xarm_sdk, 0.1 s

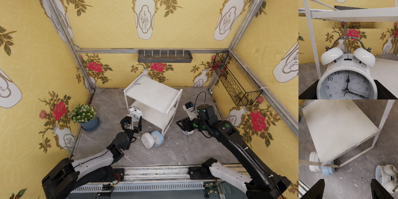R 234 -153 245, 53 47 -71, 46 -86 -22, 68. L 279 136 232, 97 -25 6, -25 -97 1, 78. Camera -130 61 894, 64 -2 -77, -2 -100 1
right.set_servo_cartesian([234.2, -153.1, 244.8, -162.7, -42.3, 16.5])
right.set_gripper_position(625)
left.set_servo_cartesian([279.0, 136.0, 231.7, 5.6, -86.4, 159.9])
left.set_gripper_position(716)

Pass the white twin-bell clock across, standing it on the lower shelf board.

right.set_servo_cartesian([230.2, -153.9, 237.0, -162.9, -40.8, 16.6])
left.set_servo_cartesian([281.6, 135.8, 233.6, 6.1, -86.2, 160.0])
left.set_gripper_position(342)
